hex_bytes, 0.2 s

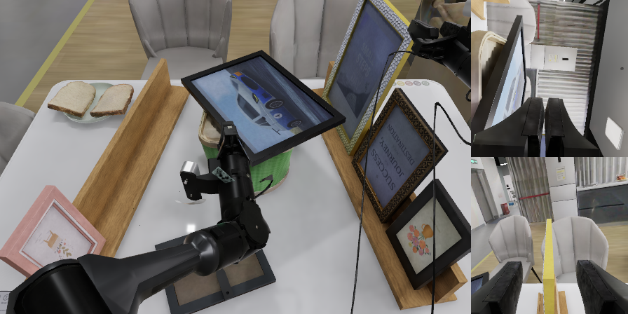R 356 329 604, -16 4 99, 98 15 16, 48. L -18 459 472, -12 -3 99, -1 -100 -4, 0. Camera 706, -1 75 67, 100 1 0

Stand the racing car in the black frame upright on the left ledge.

8008008008008008006D48257BD79182779582E81B
